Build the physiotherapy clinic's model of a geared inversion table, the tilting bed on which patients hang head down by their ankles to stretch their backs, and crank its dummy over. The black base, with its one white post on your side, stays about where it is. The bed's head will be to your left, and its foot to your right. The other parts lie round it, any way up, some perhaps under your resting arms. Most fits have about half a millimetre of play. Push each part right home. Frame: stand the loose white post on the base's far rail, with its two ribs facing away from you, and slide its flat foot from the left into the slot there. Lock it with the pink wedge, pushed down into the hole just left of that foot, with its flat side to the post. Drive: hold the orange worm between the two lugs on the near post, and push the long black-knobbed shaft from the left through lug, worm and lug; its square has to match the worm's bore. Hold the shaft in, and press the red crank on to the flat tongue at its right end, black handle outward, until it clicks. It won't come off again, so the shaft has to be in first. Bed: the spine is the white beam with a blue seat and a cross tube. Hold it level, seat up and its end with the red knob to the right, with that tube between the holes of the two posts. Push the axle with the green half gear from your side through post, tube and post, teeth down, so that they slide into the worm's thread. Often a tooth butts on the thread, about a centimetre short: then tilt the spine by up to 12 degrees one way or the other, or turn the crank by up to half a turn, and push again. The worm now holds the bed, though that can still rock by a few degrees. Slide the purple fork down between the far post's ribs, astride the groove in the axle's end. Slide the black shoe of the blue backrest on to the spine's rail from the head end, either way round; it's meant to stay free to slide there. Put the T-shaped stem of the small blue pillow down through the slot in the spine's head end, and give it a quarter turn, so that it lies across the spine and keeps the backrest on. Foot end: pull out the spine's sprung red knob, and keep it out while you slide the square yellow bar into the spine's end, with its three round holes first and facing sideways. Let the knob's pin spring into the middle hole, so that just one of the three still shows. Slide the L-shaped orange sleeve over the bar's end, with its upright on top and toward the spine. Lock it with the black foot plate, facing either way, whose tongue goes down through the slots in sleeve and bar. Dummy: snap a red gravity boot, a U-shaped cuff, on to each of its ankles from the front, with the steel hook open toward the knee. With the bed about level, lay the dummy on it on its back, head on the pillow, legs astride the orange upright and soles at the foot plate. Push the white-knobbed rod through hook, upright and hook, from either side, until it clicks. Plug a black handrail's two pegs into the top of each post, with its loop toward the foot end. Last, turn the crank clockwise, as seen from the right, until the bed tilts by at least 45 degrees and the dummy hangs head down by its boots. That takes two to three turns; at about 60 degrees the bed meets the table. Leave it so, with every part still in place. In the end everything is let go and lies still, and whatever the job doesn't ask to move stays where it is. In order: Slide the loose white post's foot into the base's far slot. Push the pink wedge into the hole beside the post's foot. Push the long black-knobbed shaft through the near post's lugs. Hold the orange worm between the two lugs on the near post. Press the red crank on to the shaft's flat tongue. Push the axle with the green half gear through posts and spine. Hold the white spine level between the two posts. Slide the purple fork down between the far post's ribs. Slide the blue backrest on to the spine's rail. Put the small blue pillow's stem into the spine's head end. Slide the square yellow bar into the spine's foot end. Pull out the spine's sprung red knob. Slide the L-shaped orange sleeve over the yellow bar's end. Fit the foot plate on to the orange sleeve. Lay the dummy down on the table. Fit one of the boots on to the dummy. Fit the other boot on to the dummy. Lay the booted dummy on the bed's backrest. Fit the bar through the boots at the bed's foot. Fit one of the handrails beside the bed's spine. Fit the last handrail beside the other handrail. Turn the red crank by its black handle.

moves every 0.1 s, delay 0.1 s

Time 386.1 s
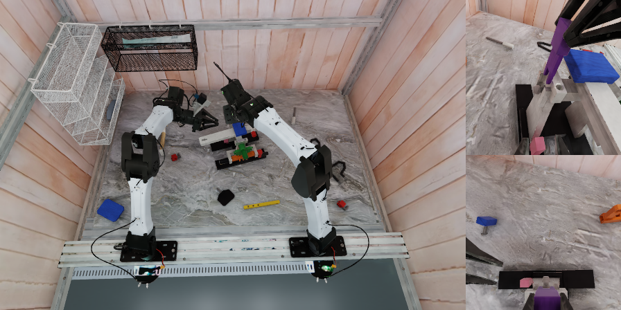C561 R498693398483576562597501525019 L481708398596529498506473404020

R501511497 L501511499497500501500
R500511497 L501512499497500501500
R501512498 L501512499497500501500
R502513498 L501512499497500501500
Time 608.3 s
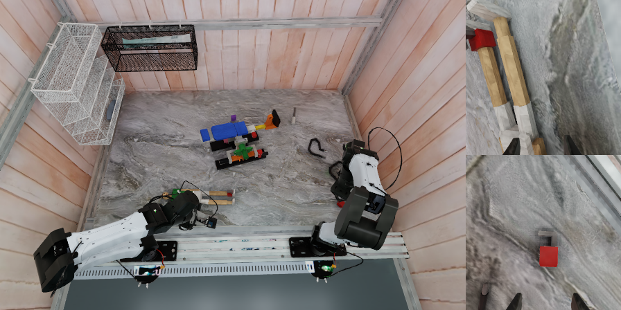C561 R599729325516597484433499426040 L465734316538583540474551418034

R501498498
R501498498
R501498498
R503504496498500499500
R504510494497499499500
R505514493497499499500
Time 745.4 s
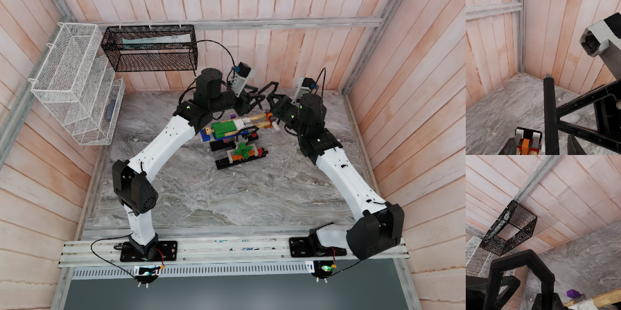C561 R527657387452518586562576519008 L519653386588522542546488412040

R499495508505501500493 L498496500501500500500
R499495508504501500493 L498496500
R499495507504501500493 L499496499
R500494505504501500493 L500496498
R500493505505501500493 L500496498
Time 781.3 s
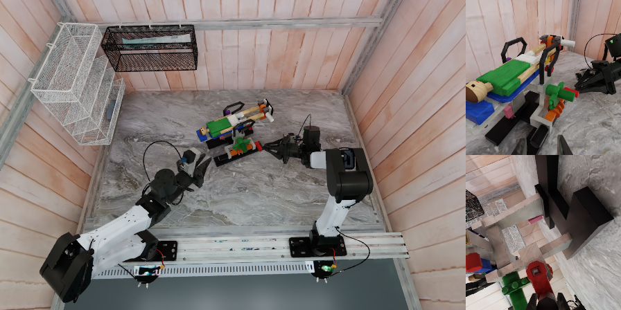C561 R529723378410528533512589456016 L474692350562512578578500438024

R496480512510499500500 L500498501
R496481511509500500500 L500498500
R496482511509500500500 L500498501
R496483510508500500500 L501498500
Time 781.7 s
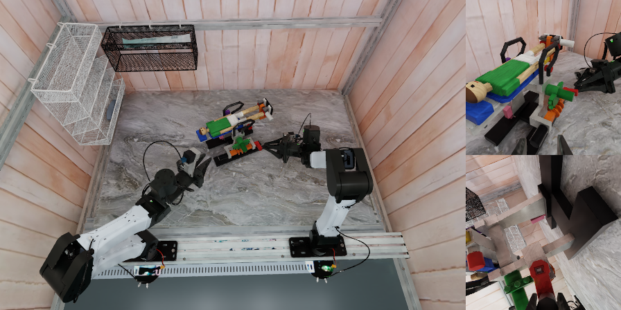C561 R529722379410528533512590458016 L474692350562512578578500438024

R496483510508500500500 L501498500
R496483510508500500500 L501498500
R496483510508500500500 L500498501
R496483510508500500500 L499498501
R496483510508500500500 L500498501
R496483510508500500500 L500498501
R496483510508500500500 L500498501
R496483510508500500500 L500498501
R496483510508500500500 L500498501
R498491499504500501500 L500498501
R500498488500499501500 L500498501
R500499481 L500498501
R499500475499498502500 L500498501
R500500472498498502500 L503500504500499505500
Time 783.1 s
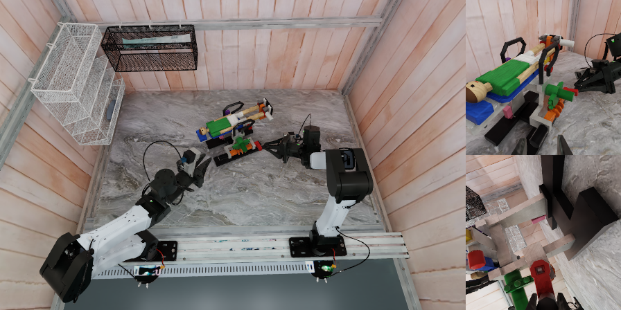C561 R529722379410527535512591460016 L474692350562512578578500438024

R501500469498497503500 L506502506500499511500
R501500468497496503500 L509504508500500519496
R500501467497496503500 L510508506500501526500
R500501466497495504500 L510514505499502534493
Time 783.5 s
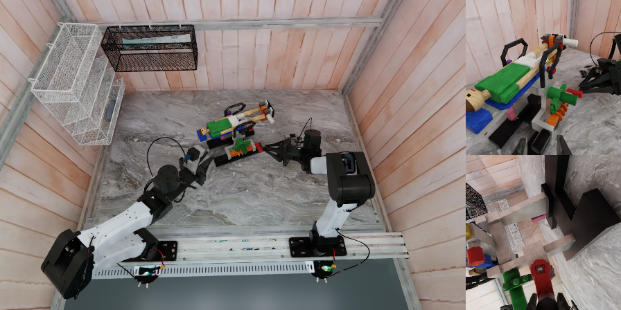C561 R529722376411527538512592463016 L477691351561516578578506437022

R499501465497495504500 L509520504498504540495
R499501464497495504500 L507525503498506544493
R498502463496494504500 L504528501497507546495
R498502467495494504500 L502531499497509547494
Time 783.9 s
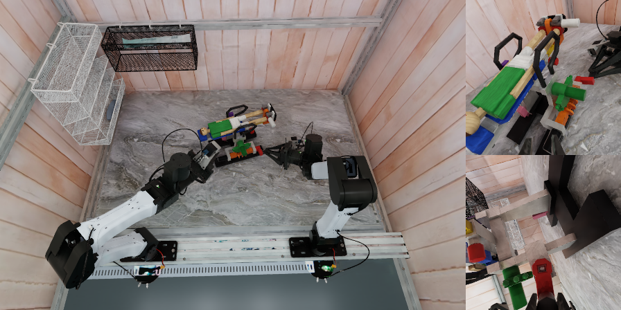C561 R530722372412526540511593465016 L482691354557533575569531434014

R497502471495493504500 L501531497496511548500
R497501478496493503500 L499530497496512548500
R497501483498494502500 L498529496496514547500
R497501483498494502500 L496529496495515547493
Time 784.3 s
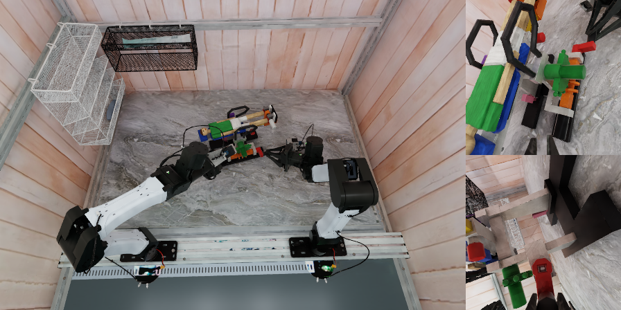C561 R530722371412526541511593466016 L486695355547556569544553427008

R497501483497494502500 L494529495495516547493
R498501483497494502500 L493529495494517546500
R498501483497494502500 L491528495494518546500
R498501483497494502500 L490528496493519546500
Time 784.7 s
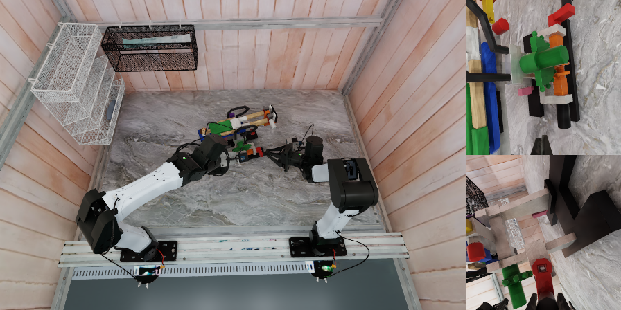C561 R530722371412525541511593466016 L489700357531573561509561422000

R497500483497494502500 L489527497493520546500
R498501483497494502500 L488527497493520544500
R497501483497494502500 L487526496493519543500
R497501483497494502500 L486523496493518539500
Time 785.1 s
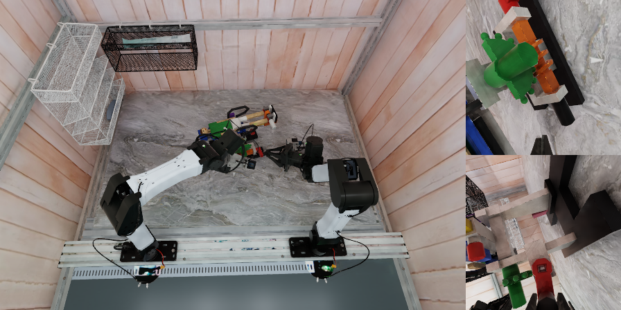C561 R530722371412526541512593466016 L491706359512584553472554421000

R497500483497494502500 L486520496493516536500
R497501483497494502500 L485516496494514531500
R497501483497494502500 L486513495494512527500
R497500483497494502500 L489507495497508518500
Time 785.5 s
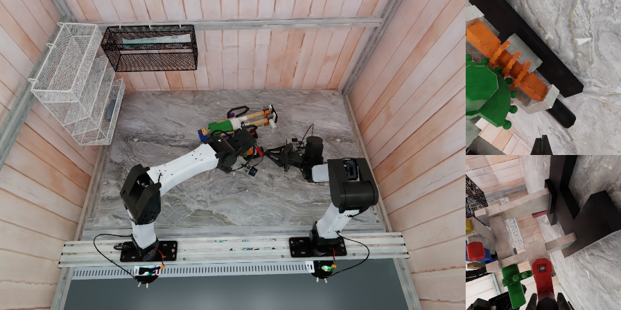C561 R530722371412526541512594467016 L491711361496587550448541425000

R497501483496495502500 L493502497499505509500
R497500483496495503500 L493501496499503506500
R497501483496495503500 L493501496499502505500
R498501484496495503500 L493502495499501505500
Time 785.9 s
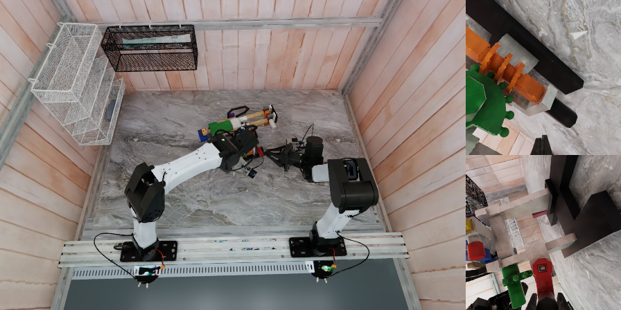C561 R530722371412526541512594467016 L491712361493587550442537427000

R498501483496495503500 L492502495498501505500
R497501483496495503500 L492502495498501505500
R497501483496494503500 L492502494498501505500
R497501483496494502500 L492502494498501505500
R497501483496495502500 L492502494498501505500
R497501483496494503500 L492502494498501505500
R497501483496495503500 L492502494498501505500
R498501484496495503500 L492502495498501505500
R497501483496494503500 L493502495499500505500
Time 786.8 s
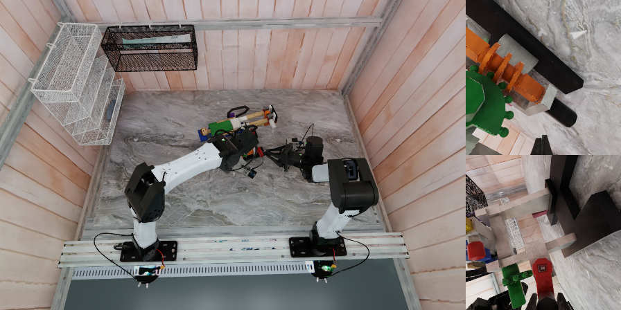C561 R530722371412526541512594467016 L491712361492587549442536427000

R497501483496495503500 L495501496499500503500
R497501483496494503500 L496501497
R497501483496494503500 L497501498
R497501483496495503500 L497501498
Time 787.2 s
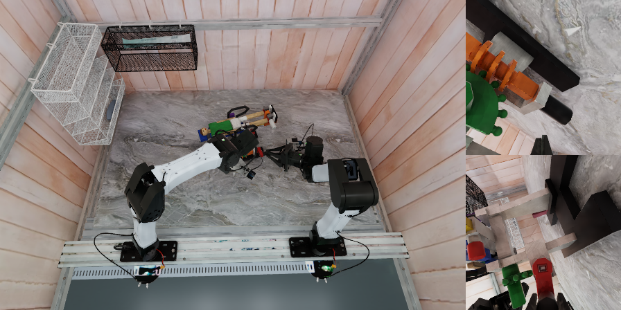C561 R530722371412526541512594467016 L490712361491587549441535427000

R497501483496494503500 L497501498
R497501483496494503500 L497501498
R497501483496495503500 L497501498
R497501483496494503500 L497501498
R497501483496494503500 L498501498
R497501483496495503500 L498500498
R497501483496494503500
R497501483496494503500
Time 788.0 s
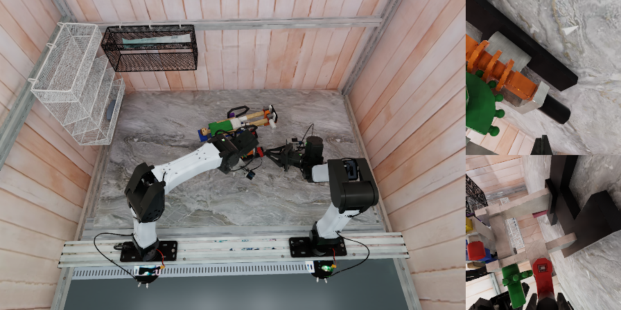C561 R530722371412526541512594467016 L489712360490587548441534427000

R497501483496495503500
R497501483496494503500
R496502481495494503500
R496502479493495504500
R494504469489492506500
R493507460486490508500
R494507458486490508500
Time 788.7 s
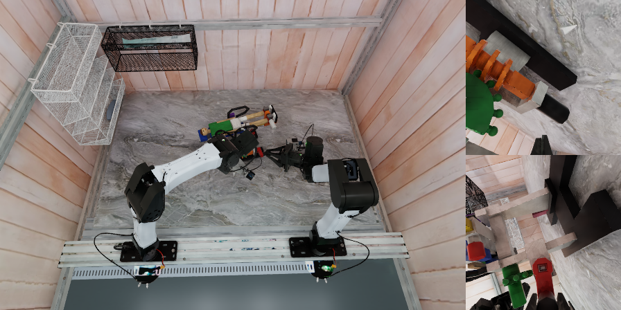C561 R530722370412526541511593466016 L489712360490587548440533427000

R495506459487490508500
R495505464489490508500
R494505466489489508500
R494505468490489507500
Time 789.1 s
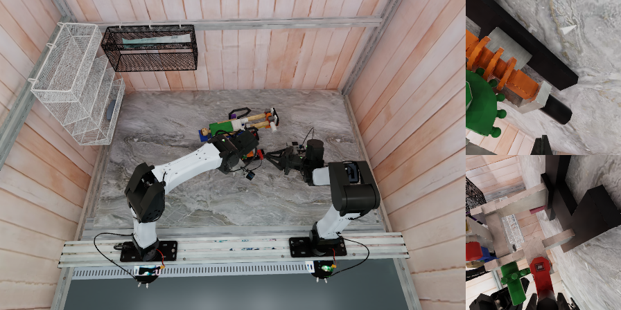C561 R530722367412526540510592463016 L489712360490587548440533427000

R494505469490489507500
R498502485496495503500
R502498500501500500500
R502498500
R501499499
R502500498
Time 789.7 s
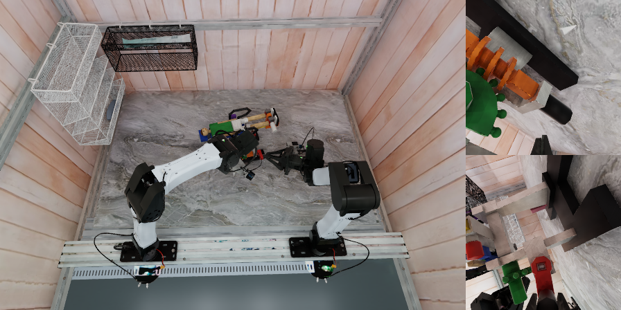C561 R530722367412525540510593463016 L489712360490587548440533427000

R502500498
R502500498
R502500498
R502500498
R502500498
R502500498
R501500498
R501500498
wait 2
L499509505499501500500
L498517510497501501500
L500520514498502500500
L503520516499503499500
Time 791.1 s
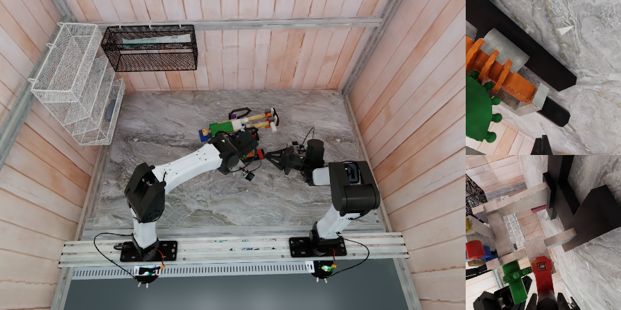C561 R530722367412525540510593464016 L489713360490587548439533428000

L504523517499504499500
L506525516498504500500
L506521513498504500500
L505518509498503500500
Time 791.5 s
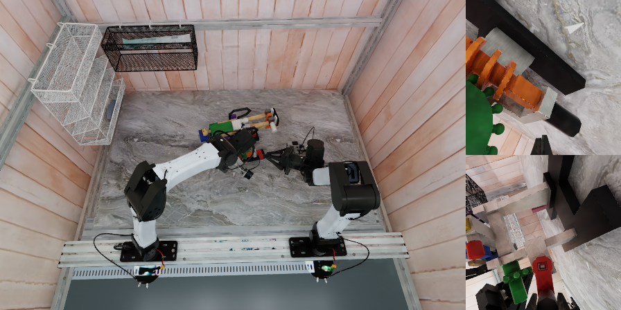C561 R530722367412525540510593464016 L489716364492587549438534429000

L505509505499502500500
L506503503500501499500
L506503503
L504503504
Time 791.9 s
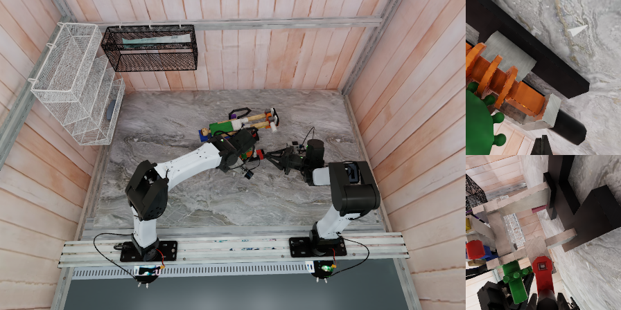C561 R530722367412525540510593464016 L489717364492587549437534431000

L504503505
L504503505
L504503505
L503503505
L504503505
L504503505
L504503505
L504503505
L504503505
L504503505
L504503505
L504508506500501500500
L503514506
L502514504
L501512502
L500511500
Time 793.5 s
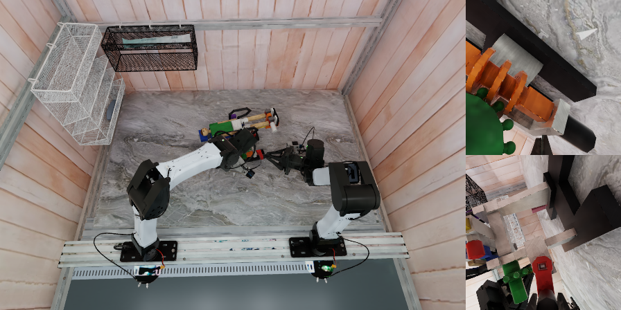C561 R530722367412525540510593464016 L491717366494586551437536432000

L499511499
L498508498
L498505497
L498505497
L497505497
L497505498
L497505498
L497505498
L497505498
L497505498
L497505498
L497505498
L498505498
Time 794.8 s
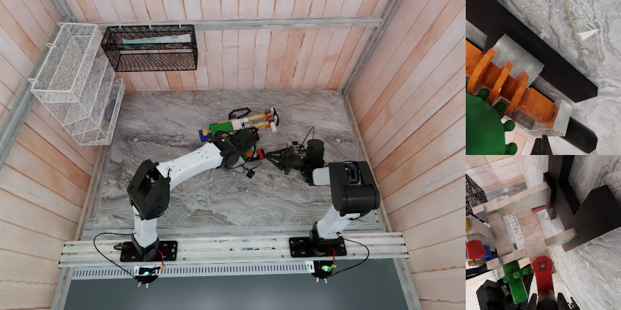C561 R530722367412525540510593464016 L491718366494586551436536432000

L499504498
L499504499
L499503499
L499503499
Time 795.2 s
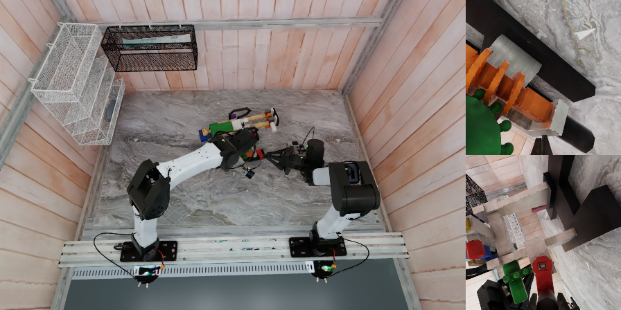C561 R530722367412525540510593464016 L491718365493586550436535431000

L500504499
L500503499
L500503499
L500503499
L500503500
L500503500
L500503500
R499500499 L499507499498500501500
R498499500 L498511498497500502500
R498499500 L497514496495500502500
R498499500 L496518494494500503500
R497490504503500501500 L496517495494500503500
R496480509507499501500 L496517495495500503500
R496475510510499501500 L496516495495500503500
R496471512512499502500 L496517495495500503500
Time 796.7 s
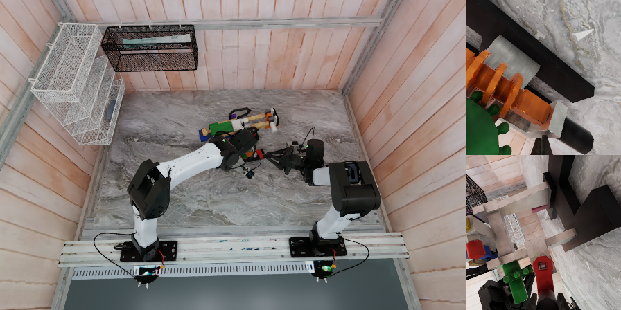C561 R530721367412525540510593464016 L491718365493586550436535431000

R496468513515499502500 L496517495495500503500
R496465514516499502500 L496517495495500503500
R496465514516499502500 L496517495495500503500
R496466514516499502500 L496517495495500503500
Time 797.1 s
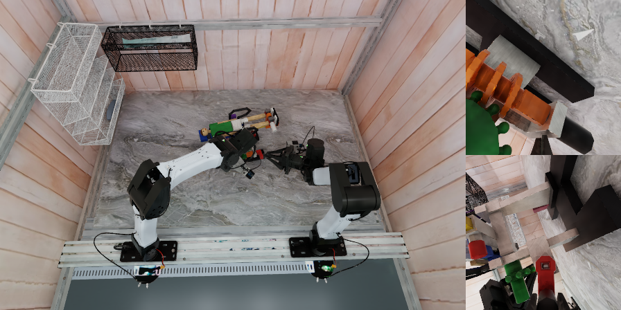C561 R530721367412525540510593464016 L491718365493586550436535431000

R497480508507500501500 L496516495495500503500
R498494503498500500500 L496516496495500502500
R498494503 L498511497497500502500
R498493503 L499507499498500501500
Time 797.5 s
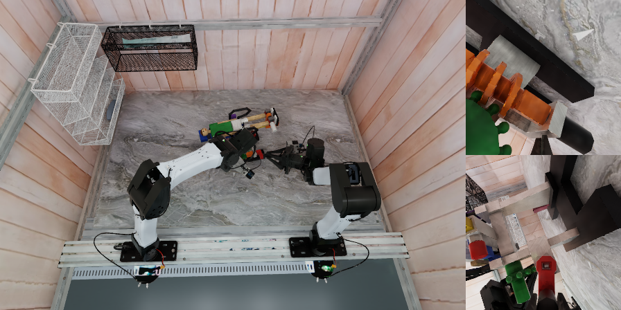C561 R530721367412525540510592463016 L491718365493586550436535431000

R498493503 L500505500499500501500
R498493503 L500502501500500500500
R498493503 L500503501
R498493503 L500503500
